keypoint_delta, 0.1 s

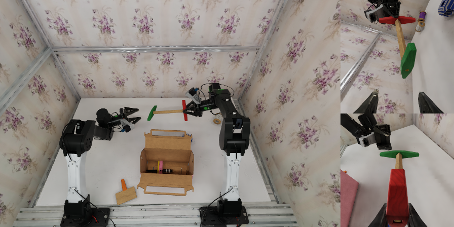R 88 703 620, -90 42 9, 19 21 96, 26. L -179 748 624, 94 -5 34, 13 96 -23, 56. Camera 885, 1 76 65, 100 -1 0

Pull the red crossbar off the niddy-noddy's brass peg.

R500500500505505525495495475 L503501502501504498499495500
